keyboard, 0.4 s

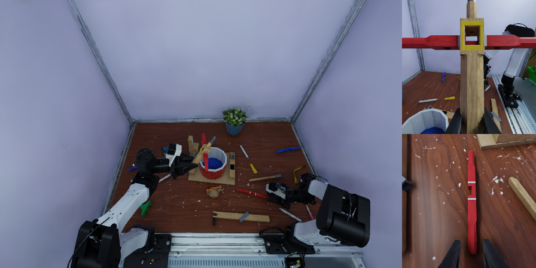R 322 866 297, -67 71 22, 31 0 95, 30. L -40 589 340, 100 -4 6, 6 -6 -100, 24. Camera 895, -2 77 64, 100 3 0

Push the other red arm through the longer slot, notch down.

R> a5 f7 s2 L> x24
